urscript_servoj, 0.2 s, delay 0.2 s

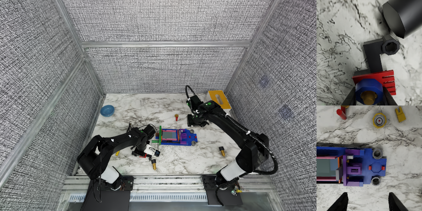R joints 28 91 82 -68 7 27, 302 -166 181, 26 0 -96, 0 -100 0, 53. L joints -40 87 46 -48 -1 72, 181 158 33, 2 1 -100, -93 37 -1, 32. Camera -138 52 897, 64 0 -77, 0 -100 -1
servoj([0.4957, 1.5837, 1.4399, -1.1888, 0.1220, 0.4774]) # right
rq_move(111) # right
servoj([-0.6946, 1.5244, 0.8025, -0.8398, -0.0201, 1.2488]) # left
rq_move(169) # left

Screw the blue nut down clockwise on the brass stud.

rq_move(110) # right
servoj([-0.6907, 1.5060, 0.7778, -0.8387, -0.0148, 1.2966]) # left
rq_move(181) # left
